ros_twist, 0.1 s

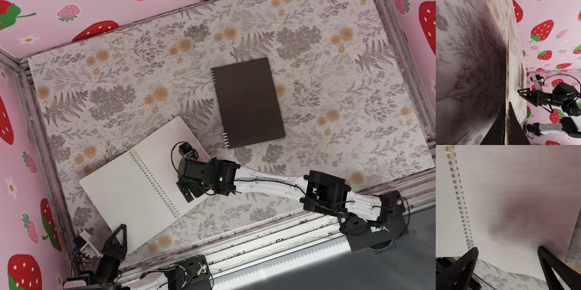R 246 165 33, 7 36 -93, 28 -90 -33, 95. L 177 407 57, 78 -55 -29, 11 -34 93, 4. Camera 178 118 1422, 11 -4 -99, -31 -95 0

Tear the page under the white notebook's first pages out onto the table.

right_twist: {linear: {x: 0.004, y: 0.004, z: 0.002}, angular: {x: 0.00, y: 0.00, z: 0.00}}
right_gripper: {position: 0.095}
left_twist: {linear: {x: -0.001, y: 0.002, z: 0.004}, angular: {x: -0.03, y: 0.01, z: 0.00}}
left_gripper: {position: 0.000}
